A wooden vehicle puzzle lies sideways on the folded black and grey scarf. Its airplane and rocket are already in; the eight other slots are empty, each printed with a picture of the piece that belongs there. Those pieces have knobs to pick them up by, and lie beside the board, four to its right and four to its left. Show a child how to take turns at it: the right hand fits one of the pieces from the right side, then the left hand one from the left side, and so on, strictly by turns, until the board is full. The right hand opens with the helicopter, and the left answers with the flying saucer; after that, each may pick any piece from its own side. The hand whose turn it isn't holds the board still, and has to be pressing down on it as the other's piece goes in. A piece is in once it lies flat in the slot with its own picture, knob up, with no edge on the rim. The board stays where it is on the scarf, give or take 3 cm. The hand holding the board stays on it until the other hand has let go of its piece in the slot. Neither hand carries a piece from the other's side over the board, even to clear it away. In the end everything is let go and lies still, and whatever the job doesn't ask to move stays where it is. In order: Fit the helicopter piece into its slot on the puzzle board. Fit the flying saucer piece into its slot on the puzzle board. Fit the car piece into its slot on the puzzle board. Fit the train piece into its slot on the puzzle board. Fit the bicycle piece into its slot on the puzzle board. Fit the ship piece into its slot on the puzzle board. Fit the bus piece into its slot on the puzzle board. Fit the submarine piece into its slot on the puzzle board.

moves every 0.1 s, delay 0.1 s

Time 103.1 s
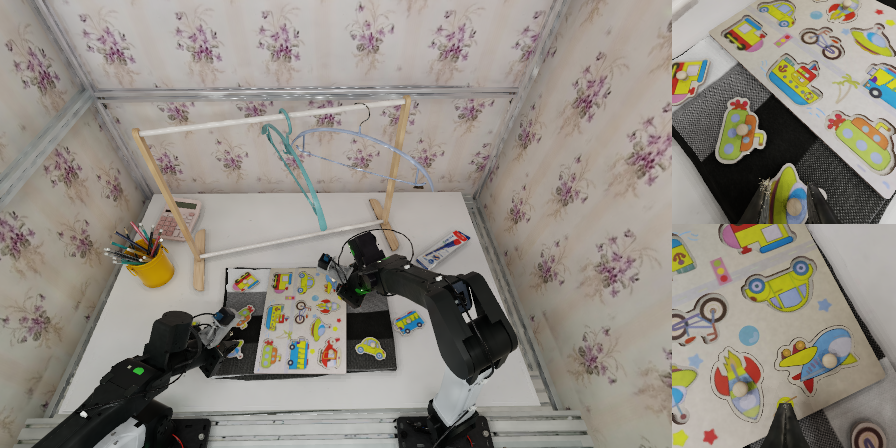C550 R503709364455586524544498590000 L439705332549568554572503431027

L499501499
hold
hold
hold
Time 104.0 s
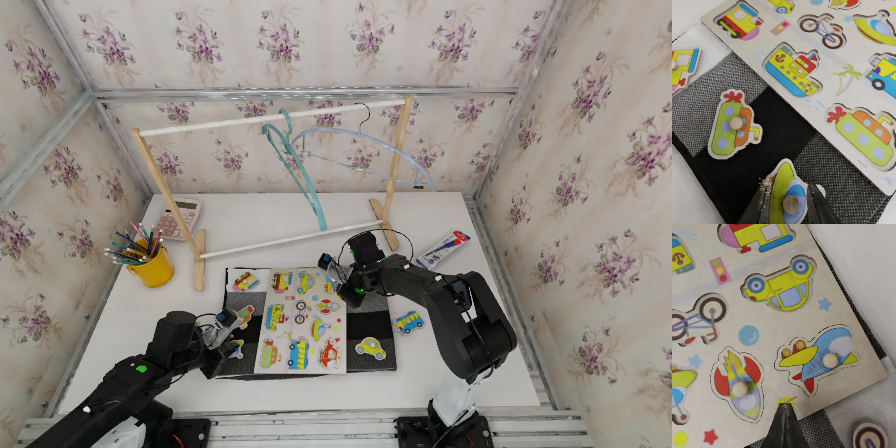C550 R503709364455586524544498590000 L439708330547572551572502431027

R500513501497500497500 L496518492493499503500
R500512501497500498500 L497513493496500502500
R499510501498500498500 L497512494497500501500
R499509501 L497511494497500501500
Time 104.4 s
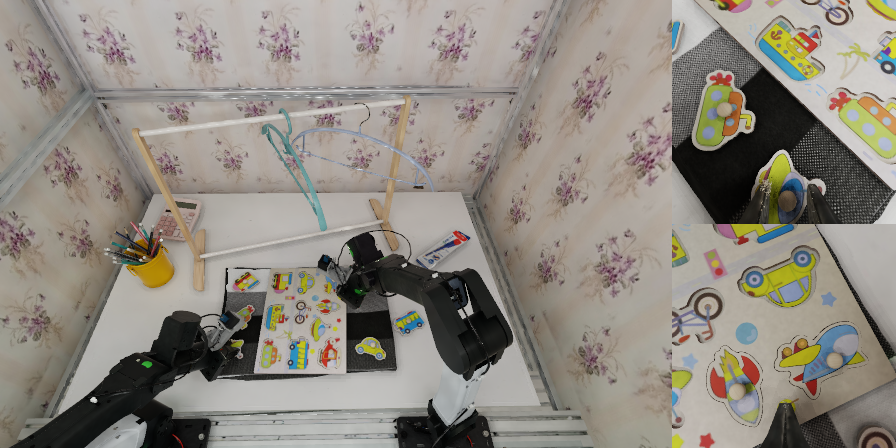C550 R503711364456587522544500590000 L438712329545576547572500431027

R499509501 L497511494497500501500
R500511501 L498511494497500501500
R500511501 L498511494497500501500
R501513500 L497511494496500501500
R501514499 L498510495497500501500
R502516498 L499507496498500501479
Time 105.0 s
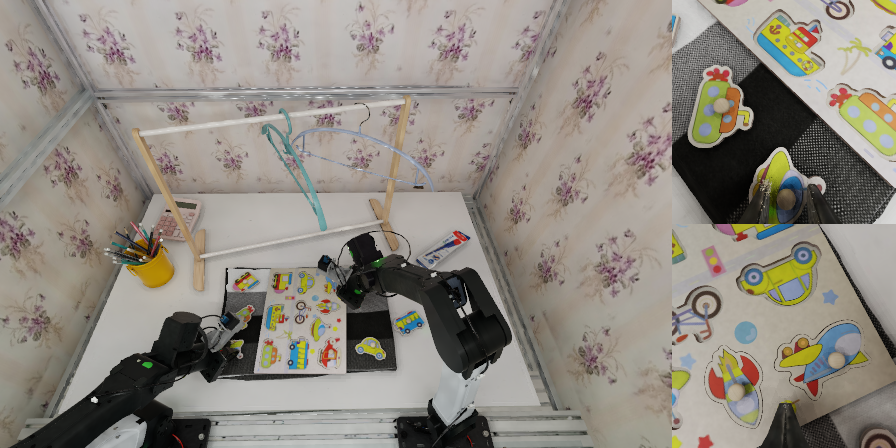C550 R503712364456587522545500590000 L438713328544577545572499431027

R504519496 L500504497499501500479
R505521495497500498500 L499502498499500500490
R504521495498499498500 L499501498500500500500
R503517496 L501497498503501498500
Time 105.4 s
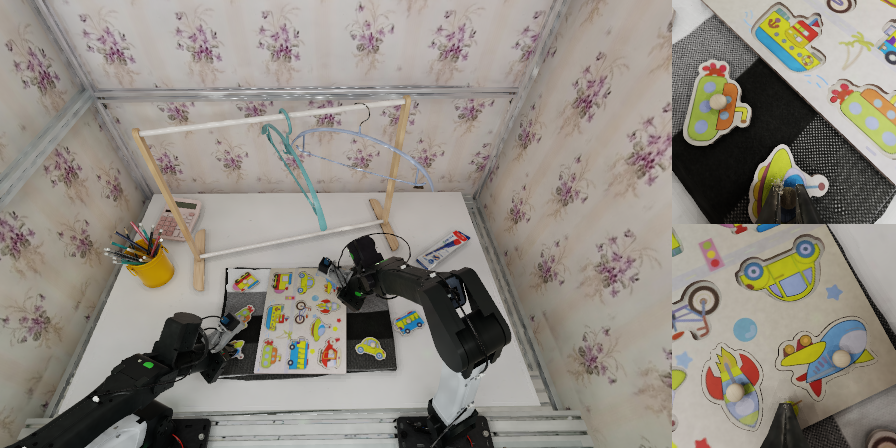C550 R503714363456587522545500590000 L438714328544578545572499431012

R502515496 L501494499506501497500
R502515495498499498500 L500480498511501495490
R503515495497499498500 L501466499515501493490
R503515495497499498500 L501472498511501494490
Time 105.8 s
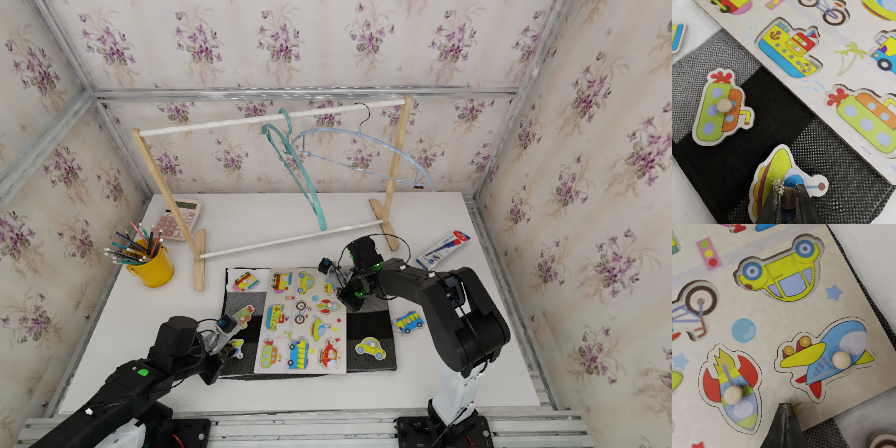C550 R503714364456587523545499590000 L438710328547572552572502431012

R503515495497499498500 L507483498503497498490
R503514494497499498500 L513491499495493501490
R503513494497499497500 L525487506494485501490
R504512493497500497500 L531477517497476499490
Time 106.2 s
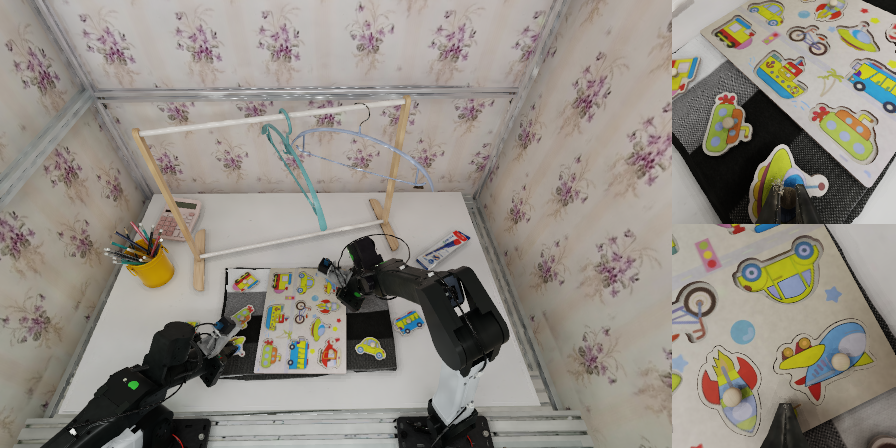C550 R503714364455586523544499590000 L443706326548570552571503430012

R504512493497500497500 L523476522501475498490
R505511494497500497500 L523475528504472495490
R506511494497500497500 L526476530505471494490
R506511494496500497500 L535475528504473494490
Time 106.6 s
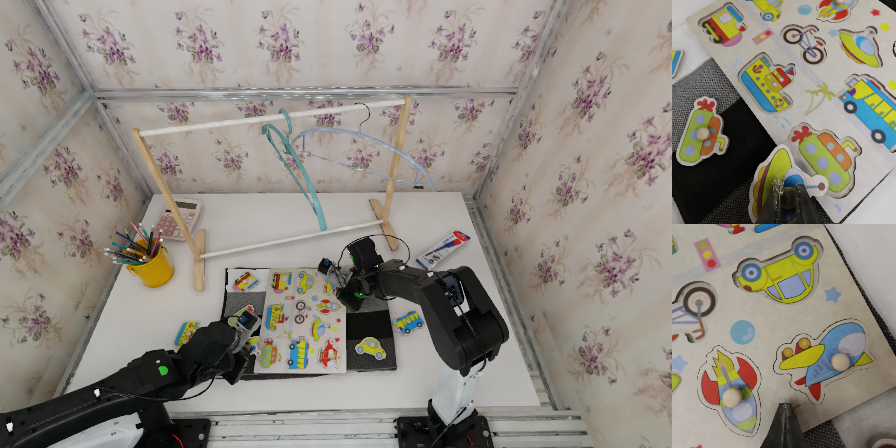C550 R503715364455586523544499590000 L451705328536575555581504441012

R505511493496500497500 L541478527504474494490
R505511493496500496500 L539483526503473494490
R505511493496500496500 L537483524504474493490
R505511493496500496500 L538488522503475494490
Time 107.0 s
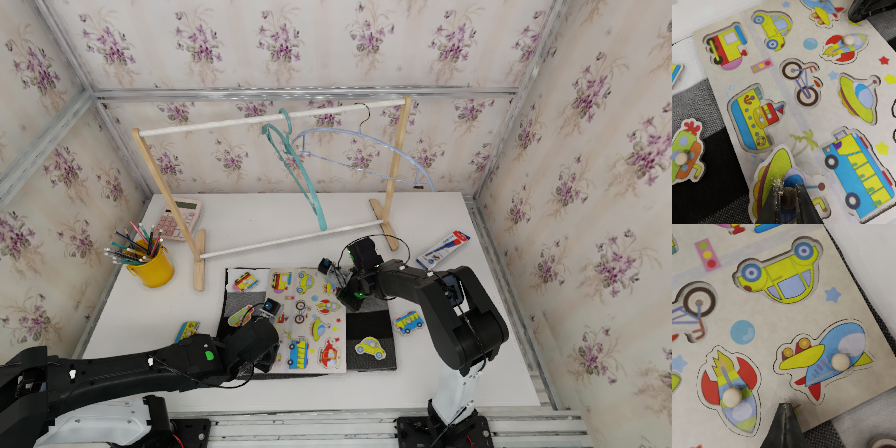C550 R503715364454586523544499590000 L466703334523576561592503461012

R506511493496500496500 L536493520501475496490
R506511493496500496500 L534497518500476498490
R506511493496500496500 L531501516500476498490
R506511493496500496500 L525504513500477499490
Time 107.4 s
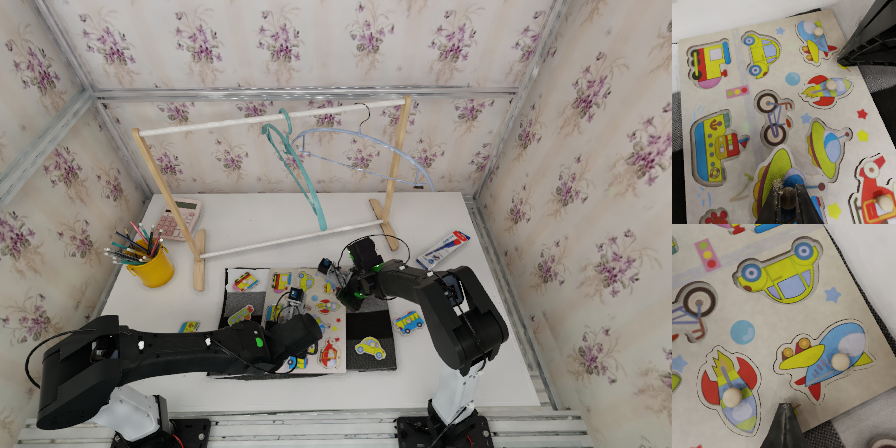C550 R503715364454586523544499590000 L479703338515576563598499478012

R506511493496500496500 L519505511500479500490
R506511493496500496500 L511504509500483502490
R506511493496500496500 L506504507501486502490
R506511493496500496500 L504504505501488503490
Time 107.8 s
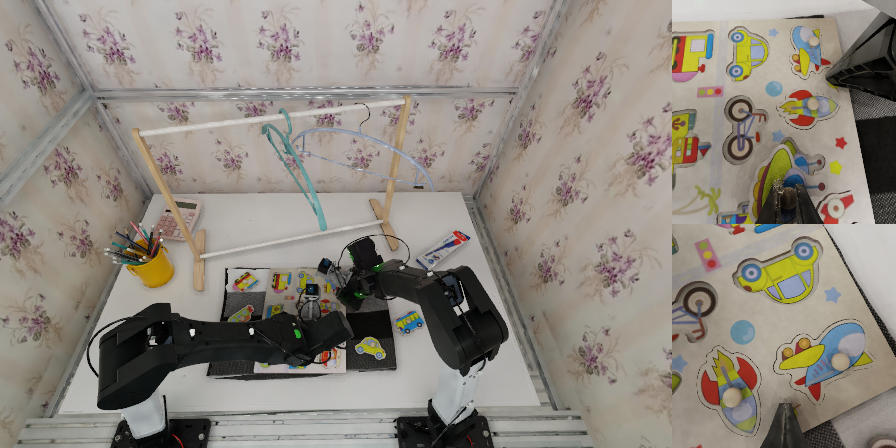C550 R503715364454586523544499590000 L488705341507577563600495495012

R506511493496500496500 L504505505501489503490
R506511493496500496500 L503505504501491503490
R506511493496500496500 L501503504501492503490
R506511492496500496500 L499501503502494504490
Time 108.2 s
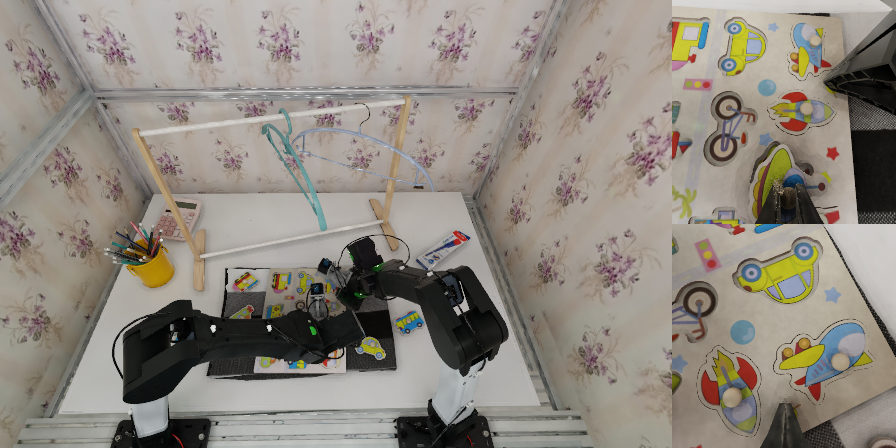C550 R503715364454586523544499590000 L492708342502578562600494504012

R506510492496500496500 L498502503502496505490
R506510492496500496500 L496505502502497506490
R506511492496500496500 L495507502502498507490
R507511493496500496500 L495505502502498507490
